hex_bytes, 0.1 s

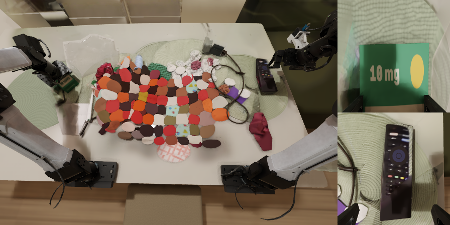R 484 448 377, 3 95 32, 100 0 -10, 94. L -559 534 392, -35 89 31, 66 0 75, 73. Camera 559, -1 94 35, 100 1 0

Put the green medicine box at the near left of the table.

80080080080080080000082E7FC7AD800800800469
